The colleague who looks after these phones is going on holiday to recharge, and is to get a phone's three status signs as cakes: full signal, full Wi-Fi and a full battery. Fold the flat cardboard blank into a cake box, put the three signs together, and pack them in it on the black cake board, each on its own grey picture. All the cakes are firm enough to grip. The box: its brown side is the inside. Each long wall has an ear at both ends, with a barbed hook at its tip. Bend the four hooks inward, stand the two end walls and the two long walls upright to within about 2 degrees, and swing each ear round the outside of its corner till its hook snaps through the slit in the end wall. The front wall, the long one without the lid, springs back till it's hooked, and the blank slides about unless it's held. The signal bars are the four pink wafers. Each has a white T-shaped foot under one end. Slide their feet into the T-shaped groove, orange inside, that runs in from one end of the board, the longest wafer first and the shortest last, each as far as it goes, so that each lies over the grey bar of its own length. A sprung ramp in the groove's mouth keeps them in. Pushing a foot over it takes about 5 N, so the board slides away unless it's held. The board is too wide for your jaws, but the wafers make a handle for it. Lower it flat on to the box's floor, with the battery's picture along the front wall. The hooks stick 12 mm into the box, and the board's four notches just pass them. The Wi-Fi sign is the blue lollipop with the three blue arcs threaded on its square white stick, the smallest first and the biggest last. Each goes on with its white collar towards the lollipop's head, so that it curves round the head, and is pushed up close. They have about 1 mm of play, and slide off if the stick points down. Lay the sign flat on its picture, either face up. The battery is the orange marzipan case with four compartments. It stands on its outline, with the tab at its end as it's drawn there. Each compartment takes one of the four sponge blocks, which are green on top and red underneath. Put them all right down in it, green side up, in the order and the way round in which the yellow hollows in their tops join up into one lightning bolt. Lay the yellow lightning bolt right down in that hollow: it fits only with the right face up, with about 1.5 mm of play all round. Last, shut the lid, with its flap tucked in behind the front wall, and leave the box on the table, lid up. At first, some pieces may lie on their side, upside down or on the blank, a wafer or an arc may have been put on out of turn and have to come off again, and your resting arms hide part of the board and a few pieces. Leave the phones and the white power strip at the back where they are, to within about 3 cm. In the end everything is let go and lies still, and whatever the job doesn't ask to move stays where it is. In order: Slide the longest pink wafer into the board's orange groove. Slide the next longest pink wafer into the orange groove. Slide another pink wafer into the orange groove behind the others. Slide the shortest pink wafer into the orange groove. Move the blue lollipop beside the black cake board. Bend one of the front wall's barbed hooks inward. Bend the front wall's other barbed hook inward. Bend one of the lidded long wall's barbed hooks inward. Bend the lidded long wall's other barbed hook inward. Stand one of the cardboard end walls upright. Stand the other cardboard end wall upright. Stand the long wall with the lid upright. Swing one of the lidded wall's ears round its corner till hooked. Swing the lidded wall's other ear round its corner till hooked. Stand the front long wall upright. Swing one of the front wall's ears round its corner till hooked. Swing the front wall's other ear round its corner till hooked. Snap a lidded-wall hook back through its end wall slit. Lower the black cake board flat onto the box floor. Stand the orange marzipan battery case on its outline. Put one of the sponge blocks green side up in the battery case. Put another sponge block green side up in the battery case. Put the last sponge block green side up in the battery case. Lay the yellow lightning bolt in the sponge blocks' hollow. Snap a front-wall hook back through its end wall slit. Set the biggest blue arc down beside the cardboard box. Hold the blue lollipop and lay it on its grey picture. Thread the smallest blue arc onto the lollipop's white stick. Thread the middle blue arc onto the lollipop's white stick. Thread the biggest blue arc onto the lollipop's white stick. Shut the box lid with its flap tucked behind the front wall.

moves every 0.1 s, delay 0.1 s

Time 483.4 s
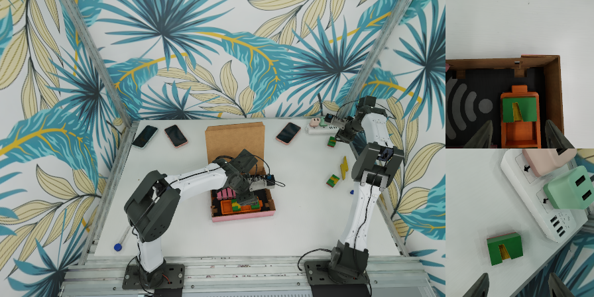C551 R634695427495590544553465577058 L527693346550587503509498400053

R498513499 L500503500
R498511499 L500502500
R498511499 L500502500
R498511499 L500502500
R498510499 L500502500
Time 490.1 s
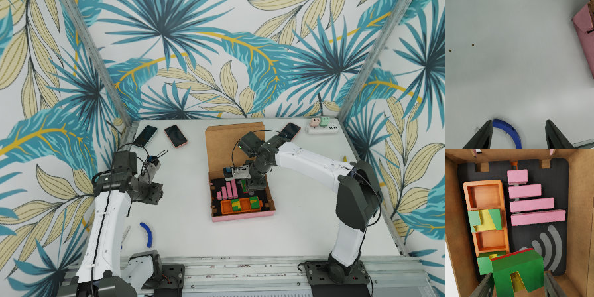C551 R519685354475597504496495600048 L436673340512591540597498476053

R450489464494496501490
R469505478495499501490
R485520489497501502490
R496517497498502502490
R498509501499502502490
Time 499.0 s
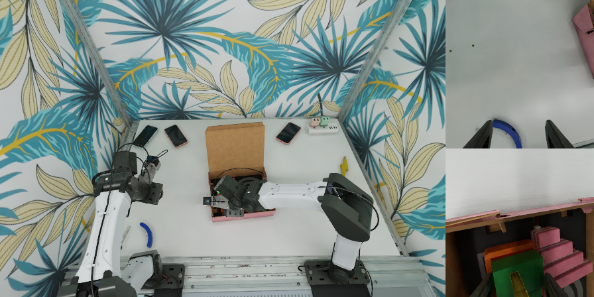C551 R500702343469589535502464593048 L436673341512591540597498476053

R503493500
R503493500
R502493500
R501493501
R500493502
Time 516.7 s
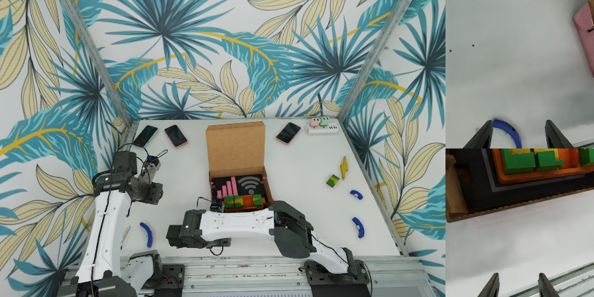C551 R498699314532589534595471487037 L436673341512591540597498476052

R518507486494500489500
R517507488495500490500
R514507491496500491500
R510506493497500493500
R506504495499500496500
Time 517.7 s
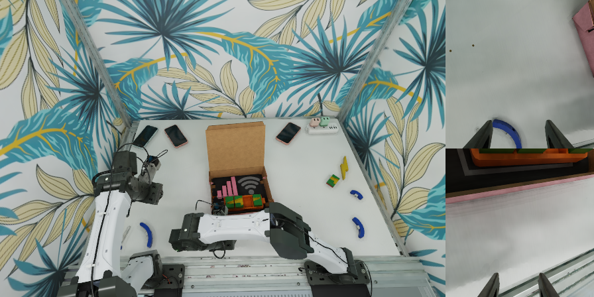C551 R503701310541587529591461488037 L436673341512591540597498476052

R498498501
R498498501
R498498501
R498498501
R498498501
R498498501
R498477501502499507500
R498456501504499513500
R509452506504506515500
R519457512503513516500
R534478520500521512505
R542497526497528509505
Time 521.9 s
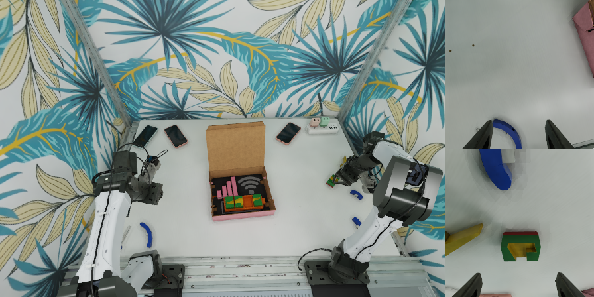C551 R618699371484597519427502431072 L436673341512591540597498476052

hold
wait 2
R497508500
R494516502499499500500
R494520502
R495520503
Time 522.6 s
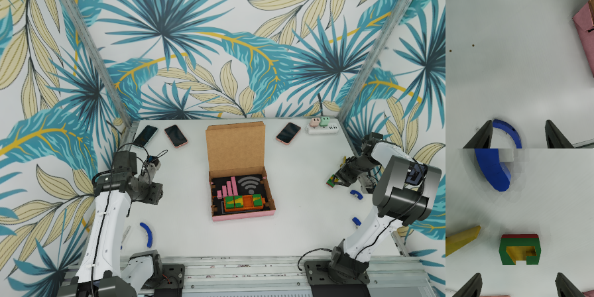C551 R618701371483597519428501431072 L436673341512591540597498476052

R498516503
R499514504
R499509503
R499505502
R500502502
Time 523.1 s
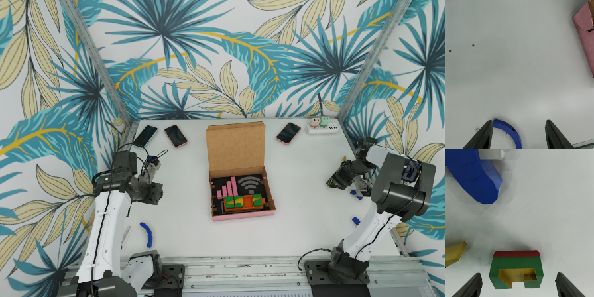C551 R617707371483597518428500431072 L436673341512591540597498476052

hold
hold
hold
hold
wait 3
R500500499500500500483
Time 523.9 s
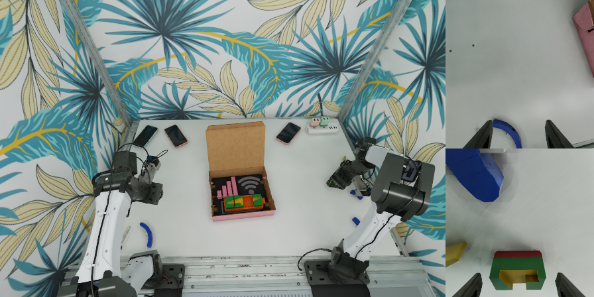C551 R616708372483597519428501431072 L436673341512591540597498476052

R500500499500500500483
R500499500500500500492
hold
hold
hold
R500499501501500500483
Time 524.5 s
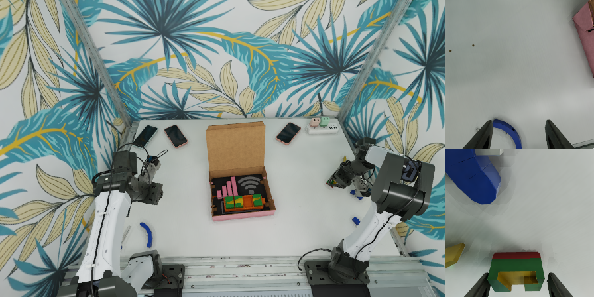C551 R616708371483597519428501431055 L436673341512591540597498476052

R500499501501500500483
R500499500500500500491
R500499500500500500494
R500499501501500500493
R500499500500500500493
R500499500500500500504
hold
R499484500500500500490
R498468500
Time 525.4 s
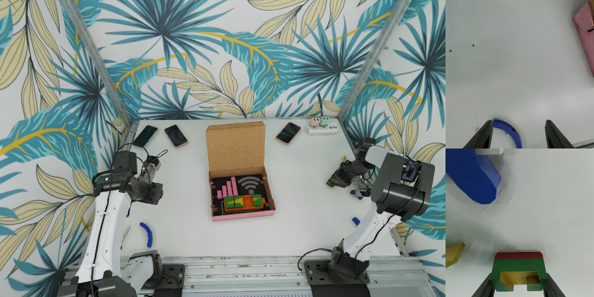C551 R616708371483597519428501431045 L436673341512591540597498476052

R487464497501485497504
R476464495503470493500
R463473489503454490500
R458480486503445489490
R458485484503441488490
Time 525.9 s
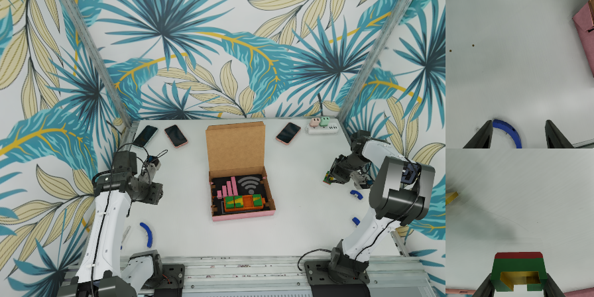C551 R607699371482597515450504413045 L436673341512591540597498476052

R459487482503440488504
R460488481502439487500
R462488482503439488500
R463488483503438488500
R464487484503438489500
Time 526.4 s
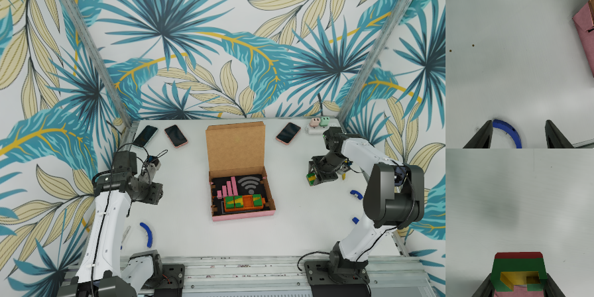C551 R589695366485599507517510402045 L436673341512591540597498476052

R464487484503438489500
R464485487504438490500
R464482490505438491500
R463480493506438491500
R463481494505438492500
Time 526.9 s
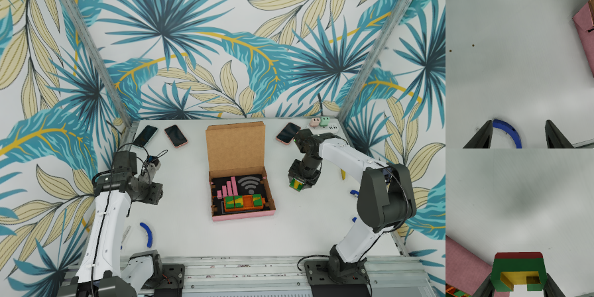C551 R568693359493600499586506449045 L436673341512591540597498476052

R463482493504438492500
R464485493502439491500
R464489492501439490500
R463491492500439490500
R463490492500438490500
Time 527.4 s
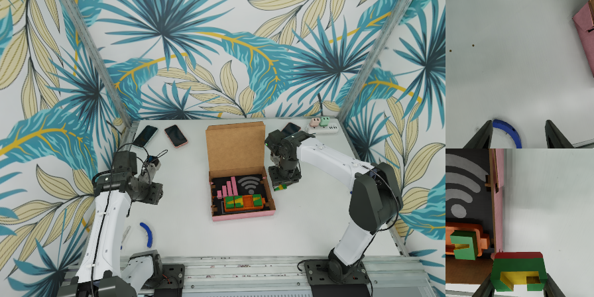C551 R549687354500600501597500525045 L436673341512591540597498476052

R463488493500438490500
R463488493500438490500
R463489492499438489500
R463490492499438488500
R466493492497440488500
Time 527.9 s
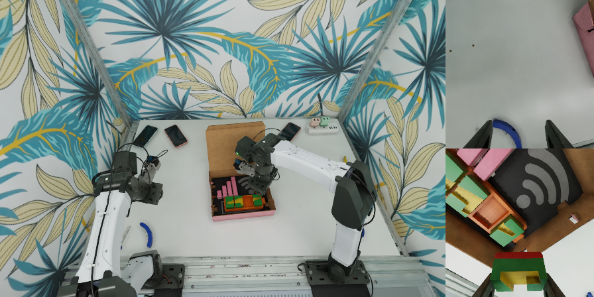C551 R531684350508600504551492585045 L436673341512591540597498476052

R470496493496443487500
R484513496491460485500
R496528499487476483500
R505525500490488486500
R508514499493494491490
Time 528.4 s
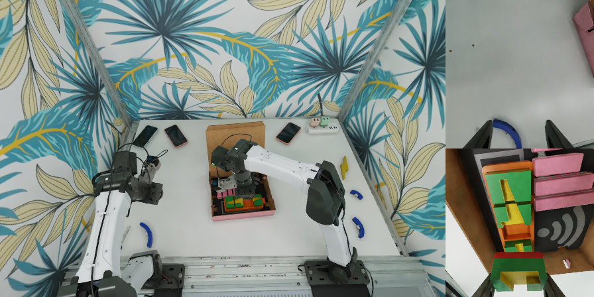C551 R519688347520598503500497600045 L436673341512591540597498476052

R508498500497496496490
R506493501499498498504
R504493502
R504494502
R503495502500499499490
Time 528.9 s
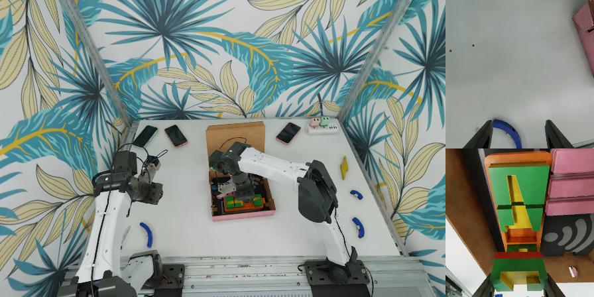C551 R520691346525597500496501600045 L436673341512591540597498476052

R503498501
R502498501500499500504
hold
hold
hold
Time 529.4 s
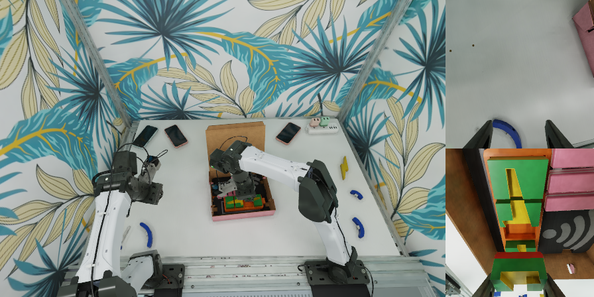C551 R521690347526597500495502600045 L436673341512591540597498476052

hold
R500503500501500501490
R501505500
R501512500501500502504
R500516501
R499519502502500503500
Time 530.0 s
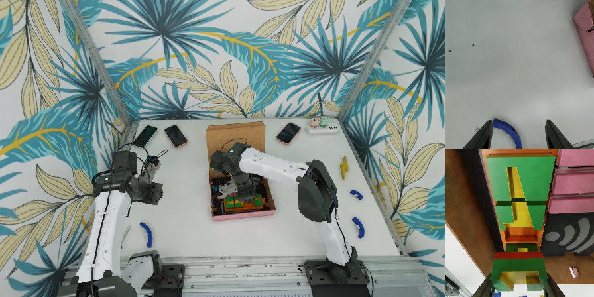C551 R522693346526596499495502600045 L436673341512591540597498476052

R496519503502500503490
R496516503502500503490
R495513503502500503504
R497510502
R498506502
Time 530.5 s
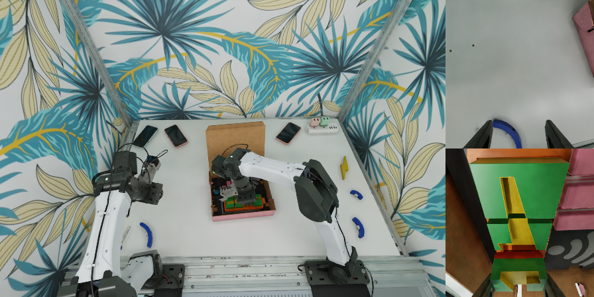C551 R522699346525597500495502600045 L436673341512591540597498476052

R499504501
R499504500500500501490
R500504500
R500503499500500500504
R500502499
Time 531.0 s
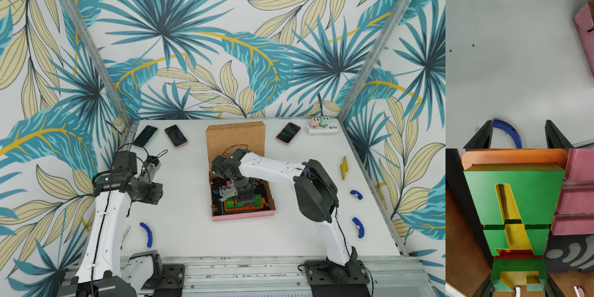C551 R521700347524597501494501600045 L436673341512591540597498476052

hold
hold
R500500499500501500490
R499500499500501500504
R499500499
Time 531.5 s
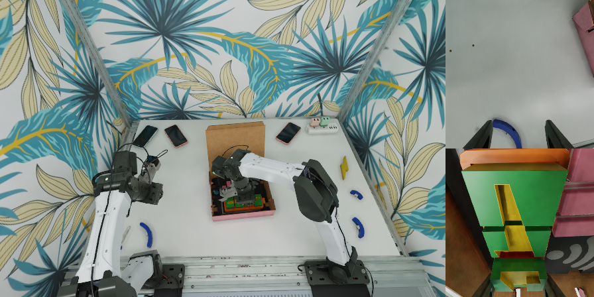C551 R521700347524597501494501600045 L436673341512591540597498476052

R499499498
R499499498500502500490
hold
R499501499500502500504
R499503499
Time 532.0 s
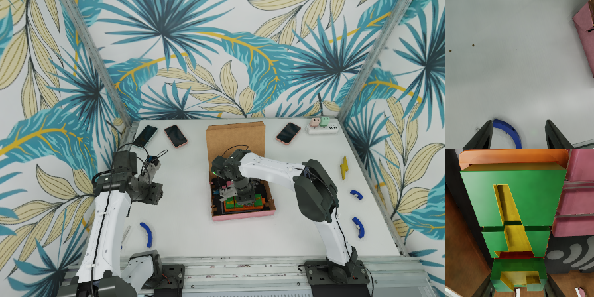C551 R521700347524597501495501600045 L436673341512591540597498476052

R500506499
R500508499499501500490
R500511499499501500504
R499511500
R499510500
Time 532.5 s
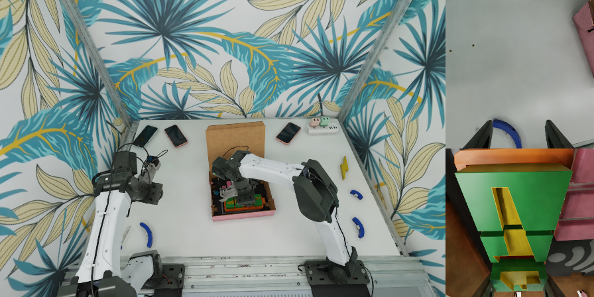C551 R521702347524597501495500600045 L436673341512591540597498476052

R500508499499501499490
R499506499
R500506498499501499504
R500506499
R500506499
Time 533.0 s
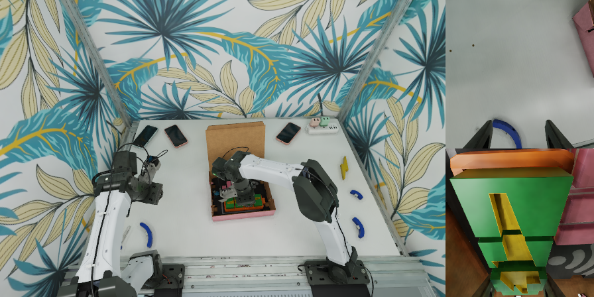C551 R521702347524597501495500600045 L436673341512591540597498476052

R500506499499501499490
R500506499499501499504
R500504499
hold
R500500499500500500490
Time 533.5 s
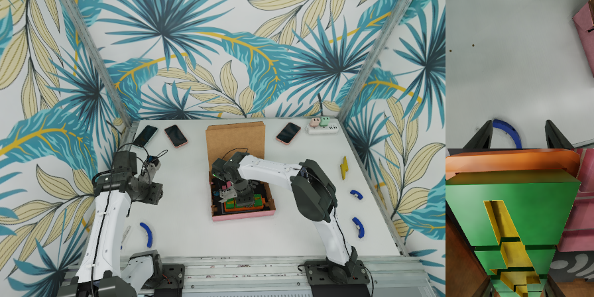C551 R521704347524597500496501600045 L436673341512591540597498476052

hold
R498500498500499500504
R496500497
R494500496500498500500
R493500495500497501490
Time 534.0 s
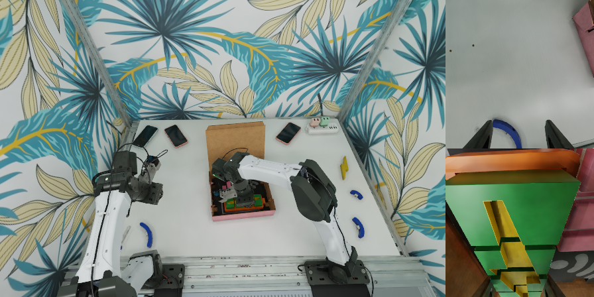C551 R521704347524597500496501600045 L436673341512591540597498476052

R491499494500497501490
R490499493499496501504
R489499493499496501500
R488499493499496502500
R488499493499496502500
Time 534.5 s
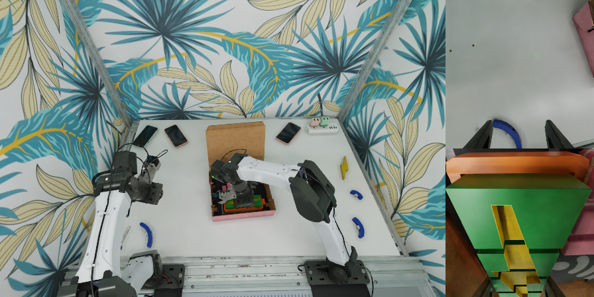C551 R520704346525597501495500600045 L436673341512591540597498476052

R489499494499497502490
R489499494499497503490
R490499495499498503504
R492498496499498502500
R494498498500498501500
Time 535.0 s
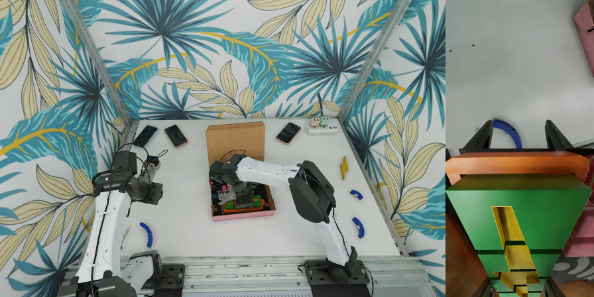C551 R520704345526597502494500600045 L436673341512591540597498476052

R495498498500498501490
R495498499
R495498499500498501504
R495498499
R495498499
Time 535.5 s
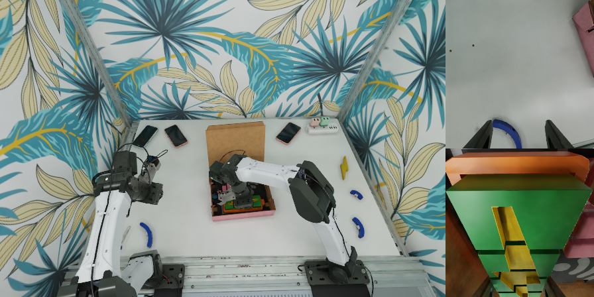C551 R520704345526597502493500600045 L436673341512591540597498476052

R495498499
R496498499
R497498499500499501490
R498498500
R499499501500500501504
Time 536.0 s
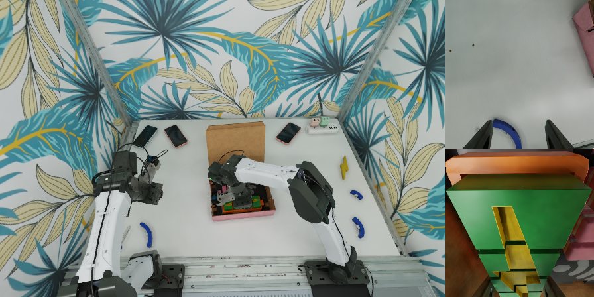C551 R519704345526597502492500600045 L436673341512591540597498476052

hold
hold
R500499501500500500490
R500499501500500500514
R500499501500500500507
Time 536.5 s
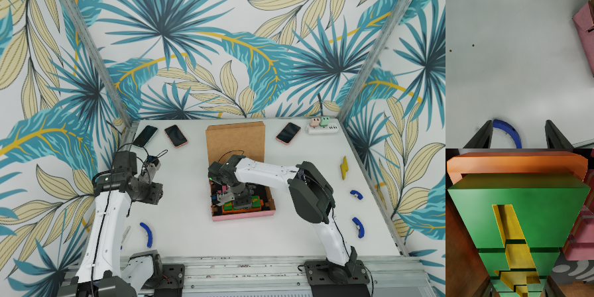C551 R519704345525597502492500600045 L436673341512591540597498476052

hold
R502501500
R502501500
R502501500
R502501500
R502501500
R502501500
R502494500
R502487499
R501473499
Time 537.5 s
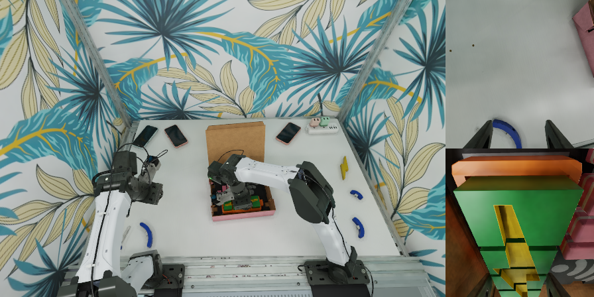C551 R518703345525597502492500600052 L436673341512591540597498476052

R501462499
R502455498
R505453496
R518463499499505500500
R529473502500510500500
